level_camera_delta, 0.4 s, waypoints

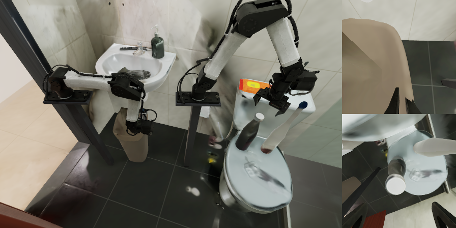R 451 613 535, 7 100 5, 72 -1 -69, 93. L -176 938 671, 14 75 65, 97 1 -23, 8. Camera 600, 0 77 63, 100 0 0

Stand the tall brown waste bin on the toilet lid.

R500500500500501501501 L500460510511505508492
